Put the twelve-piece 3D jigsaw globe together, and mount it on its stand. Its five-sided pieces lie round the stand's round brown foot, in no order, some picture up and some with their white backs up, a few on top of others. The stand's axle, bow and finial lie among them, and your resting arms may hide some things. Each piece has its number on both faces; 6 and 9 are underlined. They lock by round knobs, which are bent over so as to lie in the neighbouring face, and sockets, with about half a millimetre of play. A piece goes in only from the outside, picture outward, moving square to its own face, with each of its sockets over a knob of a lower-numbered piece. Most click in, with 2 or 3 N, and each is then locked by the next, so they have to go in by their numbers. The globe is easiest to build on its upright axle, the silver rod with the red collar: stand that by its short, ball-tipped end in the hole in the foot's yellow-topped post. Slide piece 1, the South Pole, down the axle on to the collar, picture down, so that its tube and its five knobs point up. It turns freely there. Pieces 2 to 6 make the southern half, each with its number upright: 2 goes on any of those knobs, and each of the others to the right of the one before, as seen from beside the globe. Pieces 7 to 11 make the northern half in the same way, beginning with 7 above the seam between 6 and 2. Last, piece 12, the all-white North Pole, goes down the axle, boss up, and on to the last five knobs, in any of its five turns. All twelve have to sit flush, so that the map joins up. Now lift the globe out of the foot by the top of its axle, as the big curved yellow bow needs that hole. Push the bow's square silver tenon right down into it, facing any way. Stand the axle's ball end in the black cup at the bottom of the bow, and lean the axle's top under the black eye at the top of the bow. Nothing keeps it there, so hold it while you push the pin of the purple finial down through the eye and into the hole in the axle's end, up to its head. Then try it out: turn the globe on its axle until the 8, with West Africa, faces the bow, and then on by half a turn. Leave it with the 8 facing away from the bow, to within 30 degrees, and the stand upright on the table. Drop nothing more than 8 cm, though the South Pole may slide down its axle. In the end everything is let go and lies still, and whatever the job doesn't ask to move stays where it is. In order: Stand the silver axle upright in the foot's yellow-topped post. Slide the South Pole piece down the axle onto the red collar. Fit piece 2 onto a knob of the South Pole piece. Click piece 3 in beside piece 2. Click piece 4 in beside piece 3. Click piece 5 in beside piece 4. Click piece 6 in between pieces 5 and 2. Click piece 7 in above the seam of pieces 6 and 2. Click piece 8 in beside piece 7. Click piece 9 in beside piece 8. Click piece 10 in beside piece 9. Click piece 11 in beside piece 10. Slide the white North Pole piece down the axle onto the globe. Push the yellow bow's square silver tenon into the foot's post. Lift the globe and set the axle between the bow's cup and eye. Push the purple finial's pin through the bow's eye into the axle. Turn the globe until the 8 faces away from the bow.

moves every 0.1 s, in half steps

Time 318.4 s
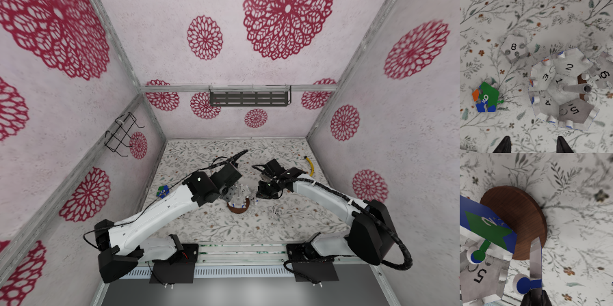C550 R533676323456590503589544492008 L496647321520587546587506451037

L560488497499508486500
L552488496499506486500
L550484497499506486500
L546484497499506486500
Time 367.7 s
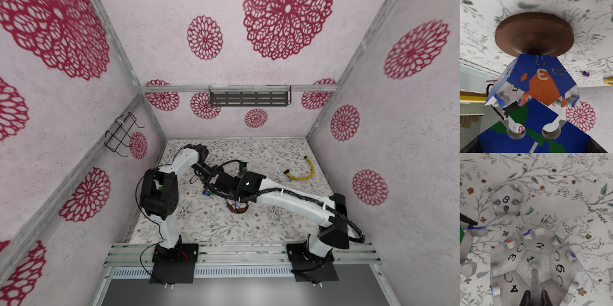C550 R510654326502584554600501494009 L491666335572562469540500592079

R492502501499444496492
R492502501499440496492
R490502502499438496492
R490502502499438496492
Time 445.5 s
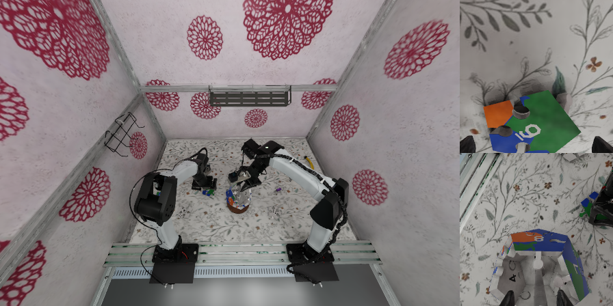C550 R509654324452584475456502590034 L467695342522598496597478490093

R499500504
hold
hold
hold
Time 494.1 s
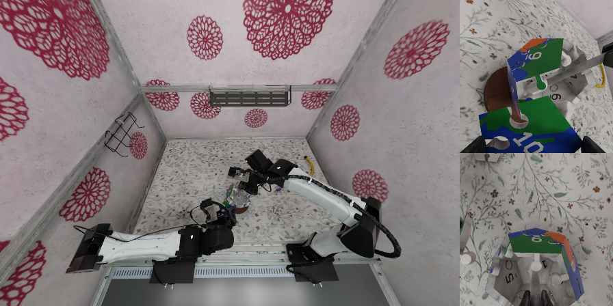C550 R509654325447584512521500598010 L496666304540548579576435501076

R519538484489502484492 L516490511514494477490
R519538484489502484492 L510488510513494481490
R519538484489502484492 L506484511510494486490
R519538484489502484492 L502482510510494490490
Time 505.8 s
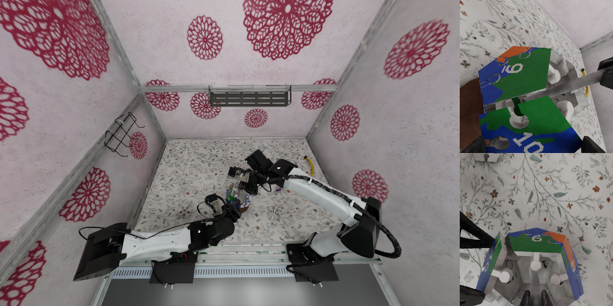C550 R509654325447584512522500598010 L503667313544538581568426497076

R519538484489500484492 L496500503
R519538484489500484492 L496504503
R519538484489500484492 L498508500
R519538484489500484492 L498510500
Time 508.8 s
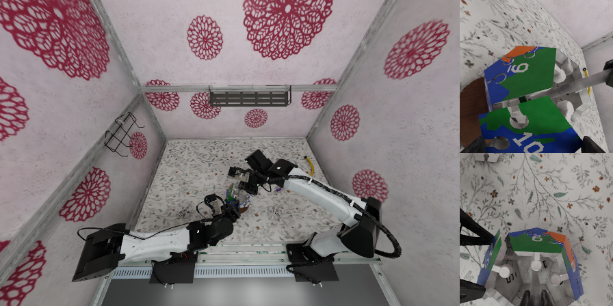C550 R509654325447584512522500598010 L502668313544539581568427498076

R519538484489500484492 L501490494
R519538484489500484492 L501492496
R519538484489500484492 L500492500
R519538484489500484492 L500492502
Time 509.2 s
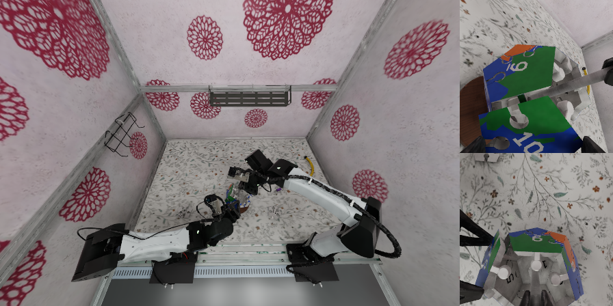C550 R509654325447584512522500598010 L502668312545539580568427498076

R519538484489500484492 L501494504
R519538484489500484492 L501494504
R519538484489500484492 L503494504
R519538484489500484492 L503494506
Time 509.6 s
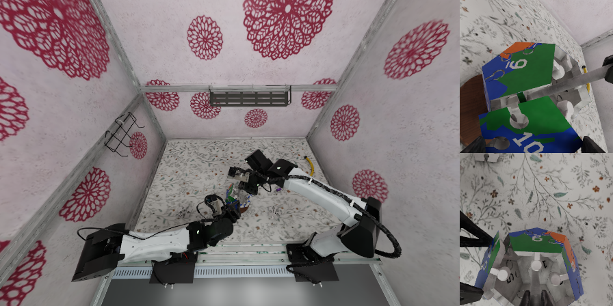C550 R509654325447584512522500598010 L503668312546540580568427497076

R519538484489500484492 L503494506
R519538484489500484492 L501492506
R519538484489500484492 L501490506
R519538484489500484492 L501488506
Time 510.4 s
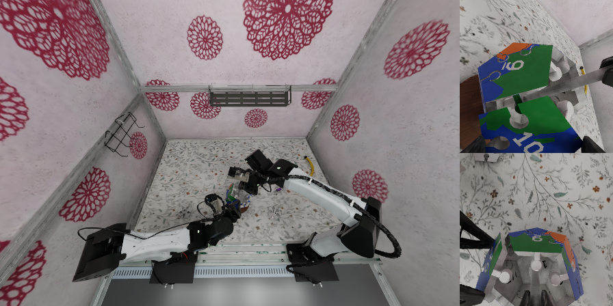C550 R509654325447584512522500598010 L503668312546538580567425497076

R519538484489500484492 L496496503
R519538484489500484492 L496498503
R519538484489500484492 L496500501
R519538484489500484492 L496500501
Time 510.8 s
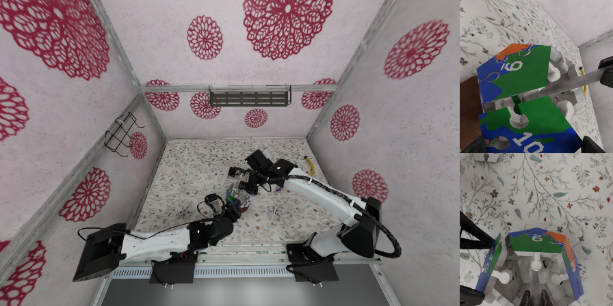C550 R509654325447584512522500598010 L503668313546538580567426497076

R519538484489500484492
R519538484489500484492
R519538484489500484492
R519538484489500484492
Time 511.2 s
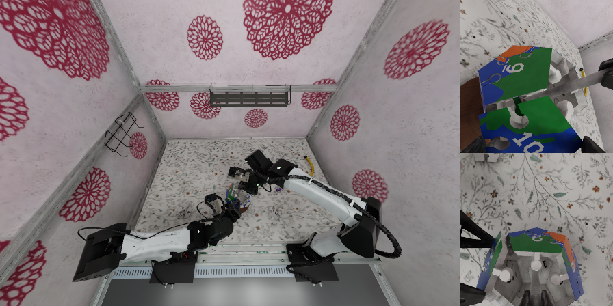C550 R509654325447584512522500598010 L503668313545538581567426497076

R519538484489500484492
R519538484489500484492 L502500498498498500490
R519538484489500484492 L503500495
R519538484489500484492 L502500500
R519538484489500484492 L501500504
R519538484489500484492 L503500504
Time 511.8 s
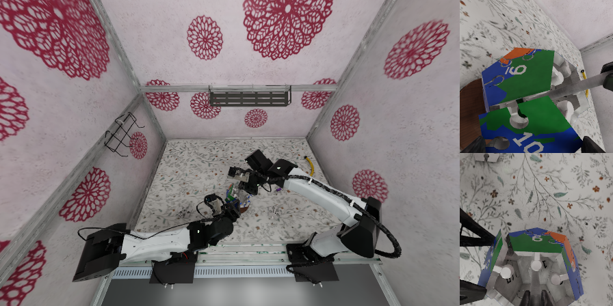C550 R509654325447584512522500598010 L502668313544538581567426498076

R519538484489500484492 L504500501
R519538484489500484492 L506500501
R519538484489500484492 L506500501
R519538484489500484492 L508500500
R519538484489500486492 L509500502
R519538484489500484492 L510498500
R519538484489500484492 L514494497
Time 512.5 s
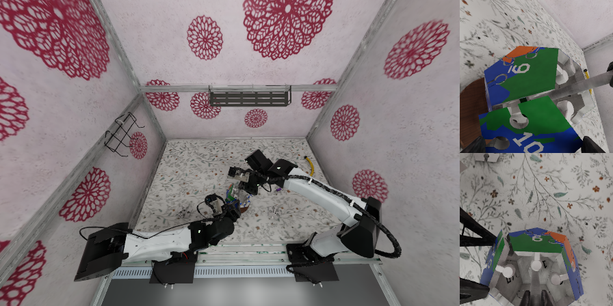C550 R509654325447584512522500598010 L503669313543539581568427498076

R519538484489500484492 L512490500
R519538484489500484492 L507490503
R519538484489500484492 L503490504
R519538484489500486492 L503492504
R519538484489500484492 L500494502
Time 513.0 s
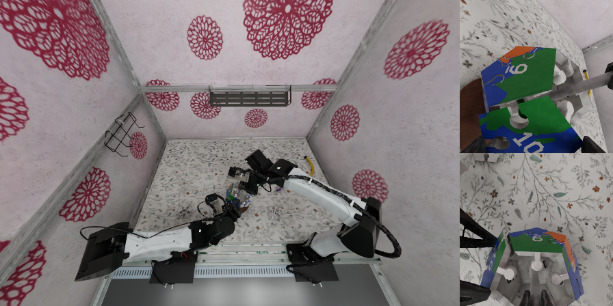C550 R509654325447584512522500598010 L503668314543539581568427499076

R519538484489500484492 L500496502
R519538484489500484492 L502498500
R519538484489500484492 L503500495
R519538484489500484492 L505500495
R519538484489500484492 L507500495
R519538484489500484492 L504498499
R519538484489500484492 L501496504
R519538484489500484492 L503496504
R519538484489500484492 L504496499
R519538484489500484492 L504496499
R519538484489500484492 L504498499
R519538484489500484492 L504498499
R519538484489500484492 L504496499
R519538484489500484492 L504496499
R519538484489500484492 L504498499
R519538484489500484492 L504498499
R519538484489500484492 L504498499
R519538484489500484492 L504498499
R519538484489500486492 L502498500
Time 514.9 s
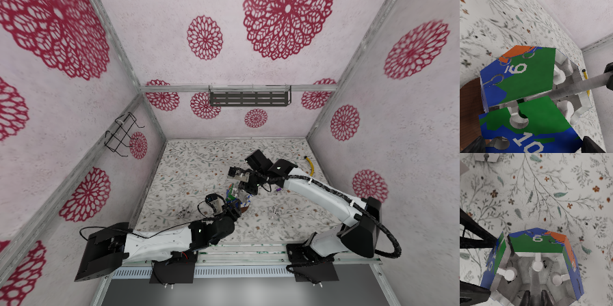C550 R509654325447584512522500598010 L503668314544539581567426499076

R519538484489500484492
R519538484489500484492
R519538484489500484492
R519538484489500484492 L497496494
R519538484489500484492 L496494489
R519538484489500484492 L493494485
R519538484489500484492 L490496488
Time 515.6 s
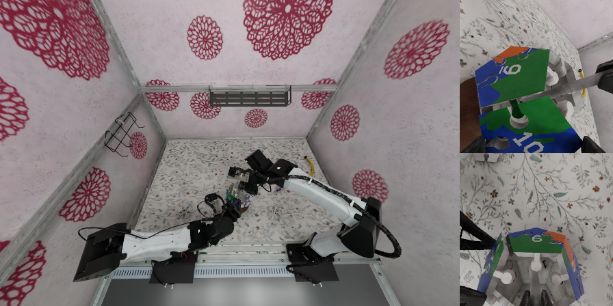C550 R509654325447584512522500598010 L503667313545538581566425498076

R519538484489500484492 L488502490
R519538484489500484492 L487508494499496506490
R519538484489500484492 L487510496499496506490
R519538484489500484492 L489508496499496506490
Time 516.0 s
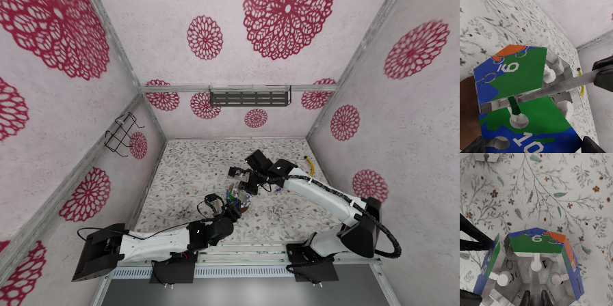C550 R509654325447584512522500598010 L504667312546538580566425497076

R519538484489500484492 L489506498501494508490
R519538484489500486492 L492502500503492507490
R519538484489500484492 L494498501503494506490
R519538484489500484492 L496496503503494504490
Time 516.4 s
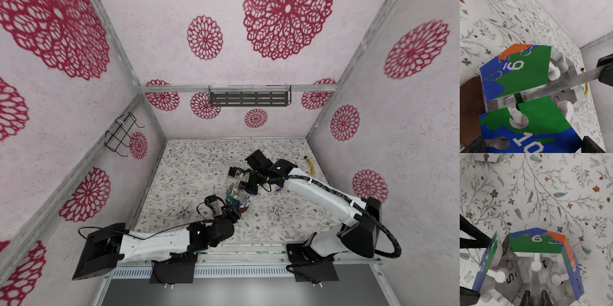C550 R509654325447584512522500598010 L503667312544538581568426498076

R519538484489500484492 L497498507
R519538484489500484492 L500498508
R519538484489500484492 L500500508
R519538484489500486492 L502498510
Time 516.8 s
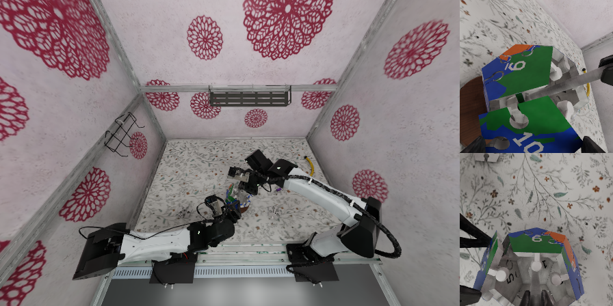C550 R509654325447584512522500598010 L503668312544539581568427498076

R519538484489500484492 L503496507
R519538484489500484492 L504496509
R519538484489500484492 L504494509
R519538484489500486492 L503494507
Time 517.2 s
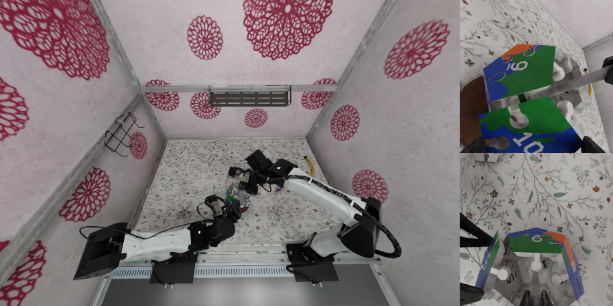C550 R509654325447584512522500598010 L503668312543539581569428498076

R519538484489500486492 L505492507
R519538484489500484492 L505492505
R519538484489500484492 L505492505
R519538484489500484492 L503494504
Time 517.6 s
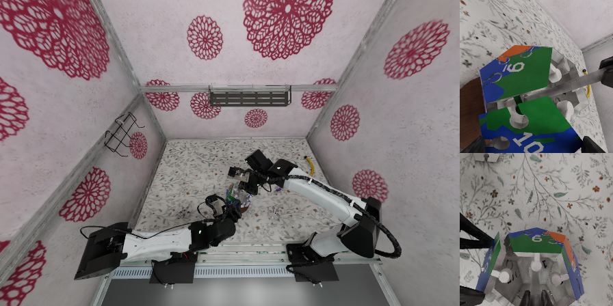C550 R509654325447584512522500598010 L503668312543539582568427498076

R519538484489500484492 L501498504
R519538484489500486492
R519538484489500484492
R519538484489500484492
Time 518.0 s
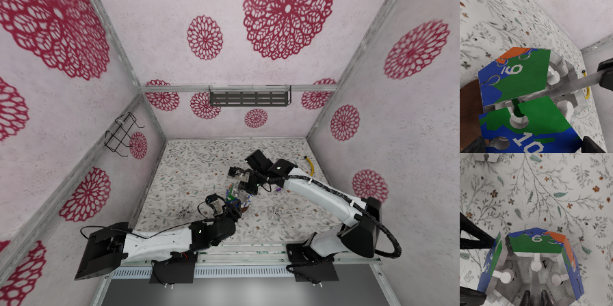C550 R509654325447584512522500598010 L503667313543538582568427498076

R519538484489500484492
R519538484489500484492 L499502496500500498490
R519538484489500484492 L501502496
R519538484489500484492 L500504498
R519538484489500484492 L498504500500498498490
R519538484489500484492 L496504501
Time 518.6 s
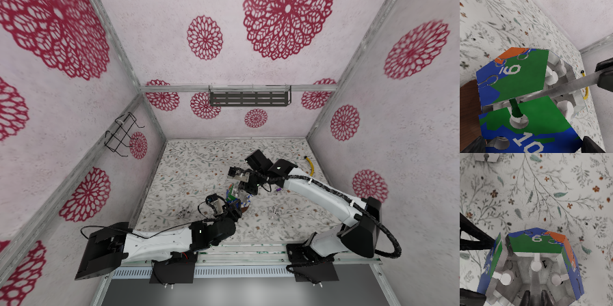C550 R509654325447584512522500598010 L504667313543538582568427498076

R519538484489500484492 L498506500
R519538484489500484492 L498506500
R519538484489500484492 L498506500
R519538484489500484492 L496506501
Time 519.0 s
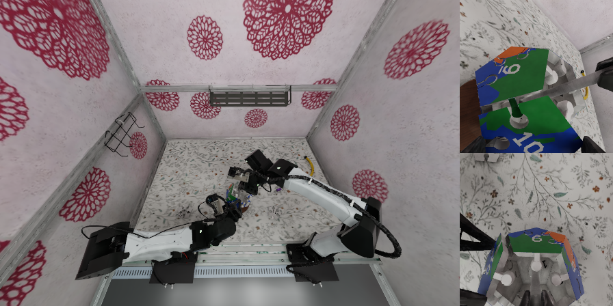C550 R509654325447584512522500598010 L504667313543537582568426498076

R519538484489500484492 L496506503
R519538484489500484492 L496506503
R519538484489500484492 L496508503
R519538484489500484492 L498508500
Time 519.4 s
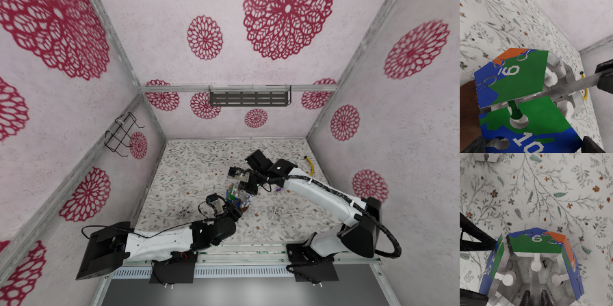C550 R509654325447584512522500598010 L504667313543537582567426498076

R519538484489500484492 L498508500
R519538484489500484492 L496508501
R519538484489500486492 L496508501
R519538484489500484492 L496508501
R519538484489500484492 L496508501
R519538484489500486492 L496508501
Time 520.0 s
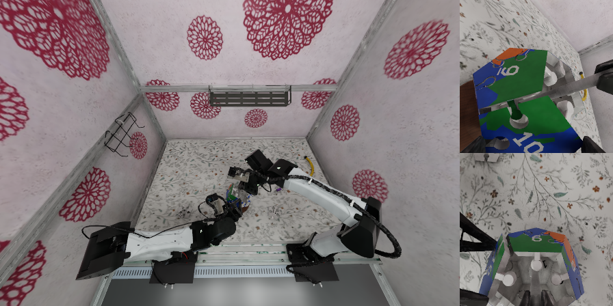C550 R509654325447584512522500598010 L504667314543537582567426498076

R519538484489500484492 L496508501
R519538484489500484492 L498508500
R519538484489500484492 L498508498
R519538484489500484492 L496500491
R519538484489500484492 L493492483500502500490
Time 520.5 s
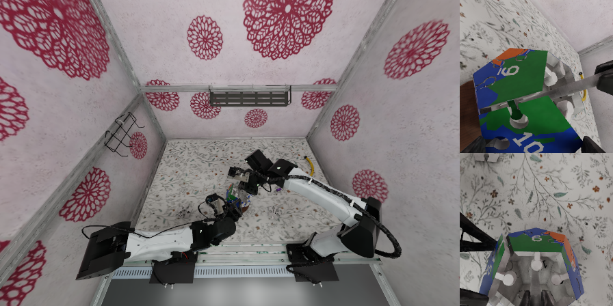C550 R509654325447584512522500598010 L504667314543537582566425498076

R519538484489500484492 L493492483
R519538484489500484492 L493492487
R519538484489500484492 L496496491
R519538484489500484492 L497500493
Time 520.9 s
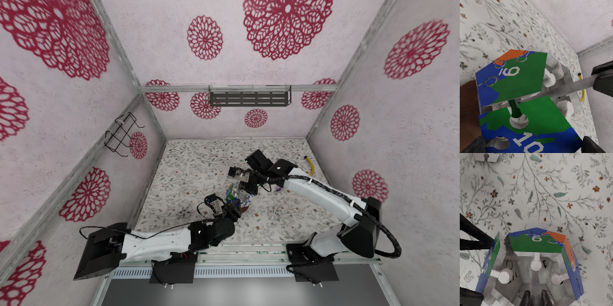C550 R509654325447584512522500598010 L503666313543536583566425498076

R519538484489500484492 L497504493499502504490
R519538484489500484492 L494506491497502505490
R519538484489500484492 L495506493
R519538484489500484492 L497502493
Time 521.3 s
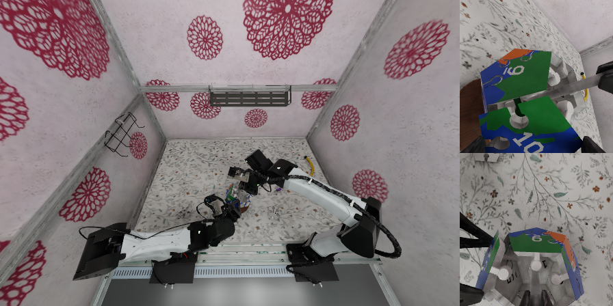C550 R509654325447584512522500598010 L502667313543537582567426499076

R519538484489500484492 L499502496
R519538484489500484492 L500502500500500502490
R519538484489500484492 L502502502
R519538484489500484492
R519538484489500484492 L504502501
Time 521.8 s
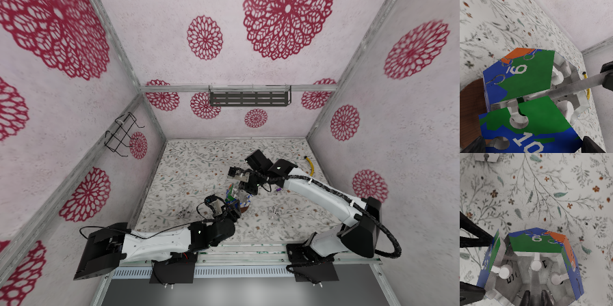C550 R509654325447584512522500598010 L502668313542538582568426499076

R519538484489500484492 L504498501
R519538484489500484492 L504498501
R519538484489500484492 L506496501
R519538484489500484492 L506496501
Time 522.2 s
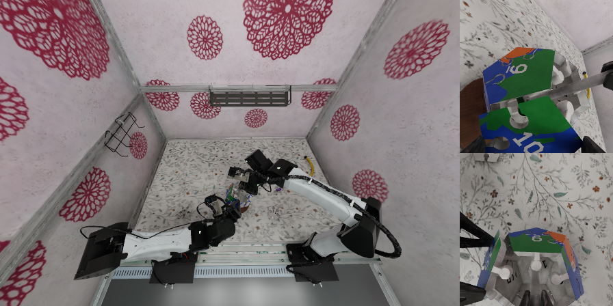C550 R509654325447584512522500598010 L503668313542538582568426499076

R519538484489500484492 L504498501
R519538484489500484492 L504498499
R519538484489500486492 L502498500
R519538484489500484492
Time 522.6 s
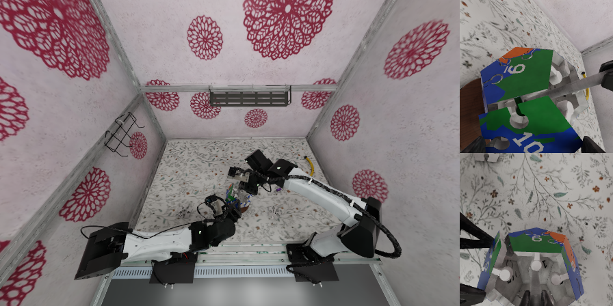C550 R509654325447584512522500598010 L503667313543538582567426499076

R519538484489500484492
R519538484489500484492 L502500500
R519538484489500484492 L502500500498502498490
R519538484489500484492
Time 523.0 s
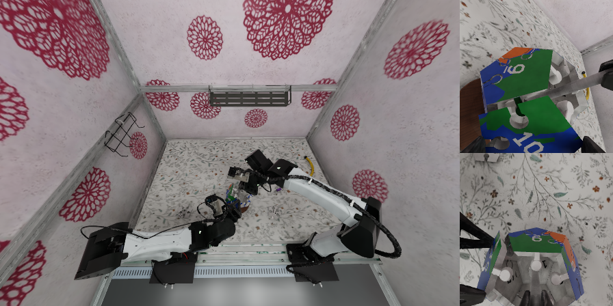C550 R509654325447584512522500598010 L503668313543538582568426499076

R519538484489500484492 L504500499
R519538484489500484492 L504500499
R519538484489500484492 L504500501
R519538484489500484492 L502500502
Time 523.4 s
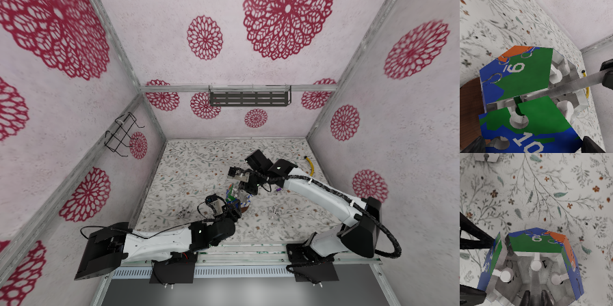C550 R509654325447584512522500598010 L503668313543538582567426499076

R519538484489500484492 L503500504
R519538484489500486492 L503500504
R519538484489500484492 L503502504
R519538484489500484492 L504502501
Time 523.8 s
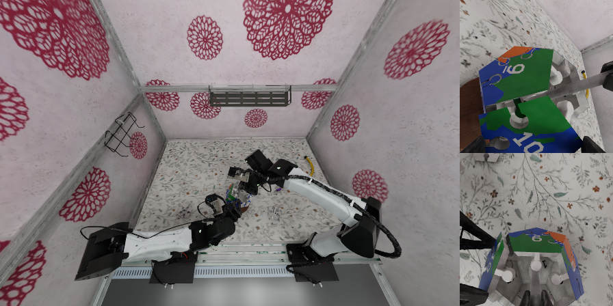C550 R509654325447584512522500598010 L503668313543538582567426499076

R519538484489500484492 L504502501
R519538484489500484492 L503500504
R519538484489500484492 L503500504
R519538484489500484492
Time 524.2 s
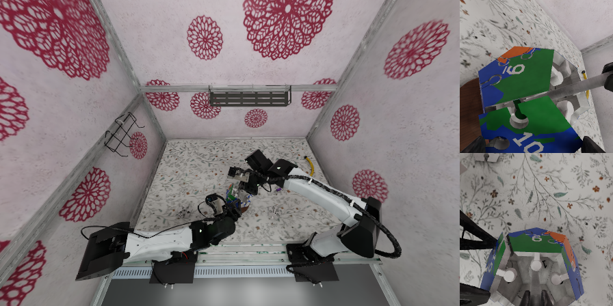C550 R509654325447584512522500598010 L503668314543538582567426499076

R519538484489500484492
R519538484489500486492
R519538484489500484492
R519538484489500484492
R519538484489500484492
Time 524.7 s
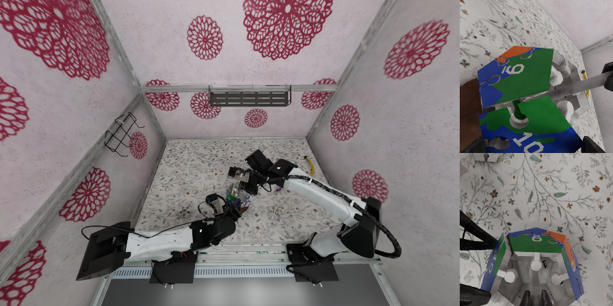C550 R509654325447584512522500598010 L504668314544538581567426499076

R519538484489500484492
R519538484489500484492
R519538484489500484492 L502500502
R519538484489500484492 L503502504
R519538484489500486492 L503502504500500502490
R519538484489500484492 L503502504
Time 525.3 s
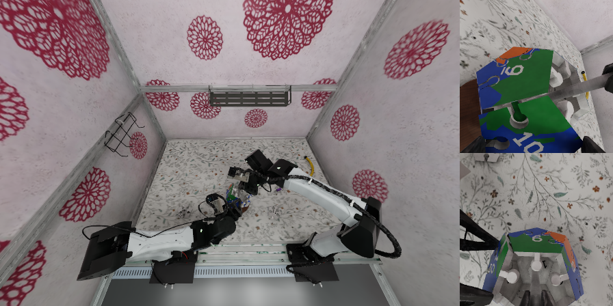C550 R509654325447584512522500598010 L504668314543538582567426499076

R519538484489500484492
R519538484489500484492
R519538484489500484492
R519538484489500484492
R519538484489500484492
R519538484489500484492
R519538484489500484492
R519538484489500486492
R519538484489500484492
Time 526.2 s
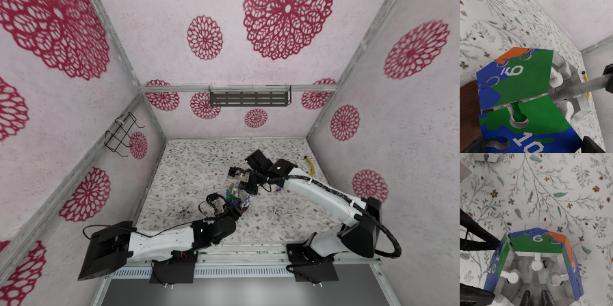C550 R509654325447584512522500598010 L504668314543538582567426499076

R519538484489500484492
R519538484489500484492
R519538484489500484492
R519538484489500484492
R519538484489500484492
R519538484489500484492
R519538484489500484492
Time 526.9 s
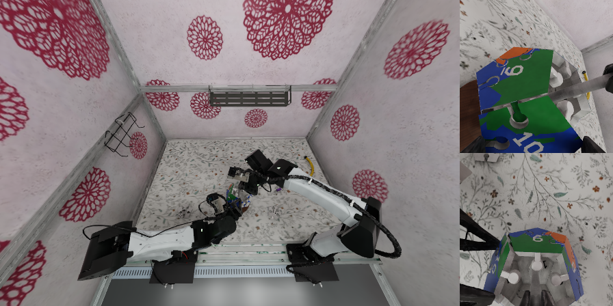C550 R509654325447584512522500598010 L504668314543538582568426499076

R519538484489500484492 L500500500500500500514
R519538484489500486492 L500500500500500500512
R519538484489500484492 L500500500500500500511
R519538484489500484492 L498506498
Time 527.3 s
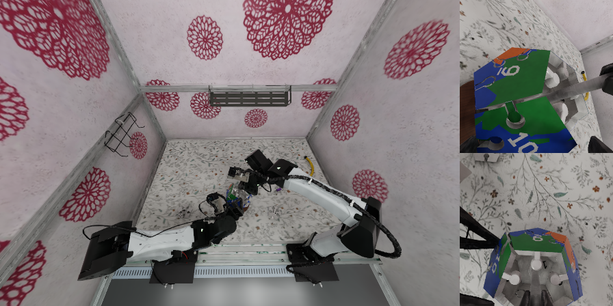C550 R509654325447584512522500598010 L504668314543538582567426499087

R519538484489500484492 L498506498
R519538484489500484492 L498506498
R519538484489500484492 L492500489
R519538484489500486492 L488496480
R519538484489500484492 L483490473
R519538484489500484492 L478482472
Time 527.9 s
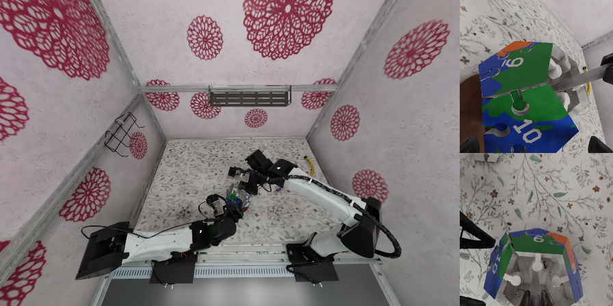C550 R509654325447584512522500598010 L504668312544540580568427498087

R519538484489500484492 L473494485498500498500
R519538484489500486492 L469508496494502499500
R519538484489500484492 L469522500490506500500
R519538484489500484492 L471536497486512503500
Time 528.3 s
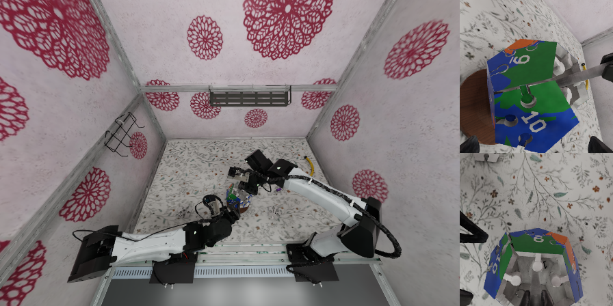C550 R509654325447584512522500598010 L501668310547542577567426499087

R519538484489500484492 L481528495489510504460
R519538484489500484492 L491518494494510503460
R519538484489500486492 L497508493498506502460
R519538484489500484492 L495504497500502502460
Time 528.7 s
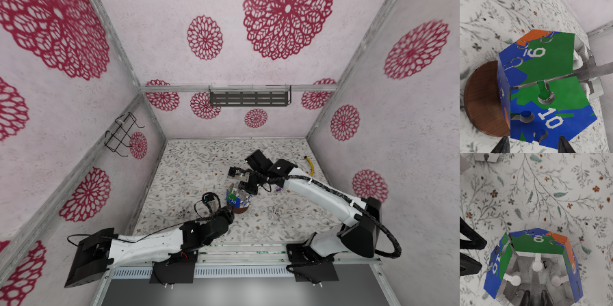C550 R509654325447584512522500598010 L500671310550546573568426500040

R519538484489500484492 L492502500502500502461
R519538484489500484492 L492500500502500502481
R519538484489500484492 L492500501
R519538484489500484492 L494500501
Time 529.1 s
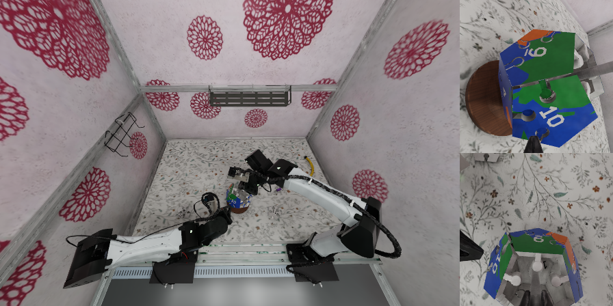C550 R509654325447584512522500598010 L499671309550546573568427500000

R519538484489500484492 L496502501
R519538484489500484492 L504506509
R519538484489500484492 L510510519
R519538484489500486492 L514510522
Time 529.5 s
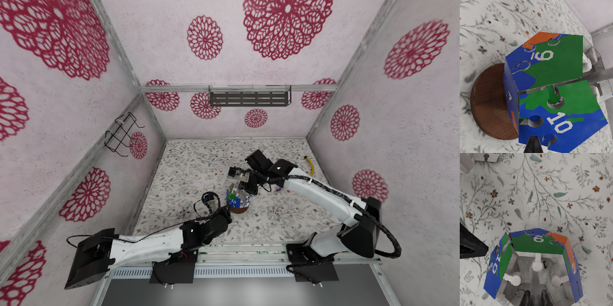C550 R509654325447584512522500598010 L499673311548548574570429501000

R519538484489500484492 L520506519
R519538484489500484492 L521496512502502491500
R519538484489500484492 L518494509502502491500
R519538484489500486492 L513492506502502491500
